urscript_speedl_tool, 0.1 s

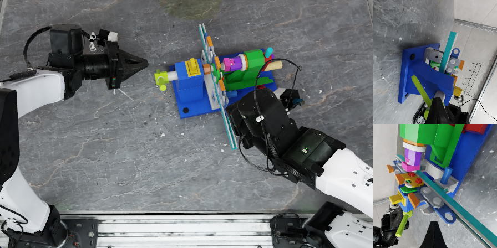R 113 668 264, -30 69 66, 39 72 -58, 0. L -100 707 396, 90 34 27, 25 -92 31, 0. Camera 815, 1 95 32, 100 -1 0

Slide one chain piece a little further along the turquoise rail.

speedl(in_tool([-0.024, 0.017, 0.006, 0.01, 0.05, -0.05]), a=5) # right
rq_move(255) # right
speedl(in_tool([0.000, 0.000, 0.000, 0.00, 0.00, 0.00]), a=5) # left
rq_move(255) # left
